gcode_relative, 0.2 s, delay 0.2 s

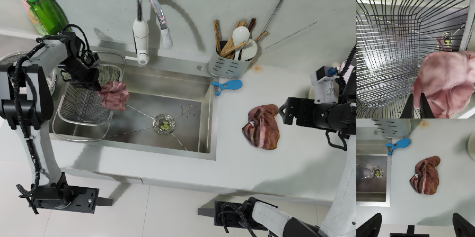R 275 -355 304, 46 2 -89, 1 -100 -2, 94. L 416 293 21, -3 -38 -92, -2 -92 38, 9. Camera -1 5 819, 38 -5 -92, 9 -99 10

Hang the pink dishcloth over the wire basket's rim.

T2 G91 G1 X1.2 Y-0.5 Z-4.6 A-1.5 B-0.3 C0.1 S0.0
